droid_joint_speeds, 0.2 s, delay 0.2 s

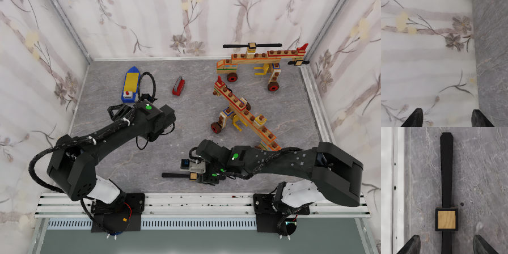R joints 68 82 40 -19 -11 -20, 103 0 54, 2 51 -86, 100 -3 1, 57. L joints -41 88 64 -84 -73 -24, 270 293 228, 53 81 -25, -5 -27 -96, 49. Camera -127 9 879, 47 2 -88, 1 -100 -2

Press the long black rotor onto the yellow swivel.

[0.03, 0.18, -0.01, 0.21, 0.01, 0.02, 0.41, 0.00, 0.00, 0.00, 0.00, 0.00, 0.00, 0.49]
